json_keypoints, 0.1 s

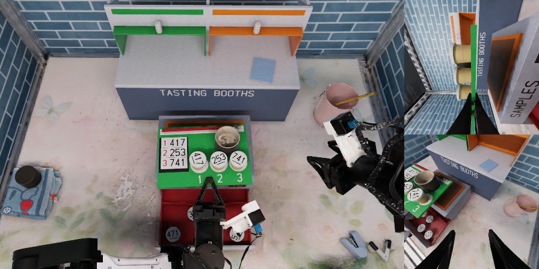R 266 -250 261, 63 44 -64, 57 -82 0, 57. L 219 -14 201, 100 -2 0, 0 0 -100, 5. Camera 2 -4 867, 45 1 -89, 1 -100 -1
{"right": {"points": [190.6, -302.9, 337.9, 244.1, -218.3, 261.1, 288.4, -281.9, 261.2]}, "left": {"points": [98.6, -11.9, 200.3, 218.6, -13.8, 188.1, 218.6, -13.8, 213.0]}}

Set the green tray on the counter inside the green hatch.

{"right": {"points": [190.8, -302.6, 338.2, 244.2, -218.1, 261.3, 288.7, -282.0, 261.3]}, "left": {"points": [124.9, 2.1, 207.2, 244.7, -3.8, 196.2, 244.8, -4.2, 216.2]}}
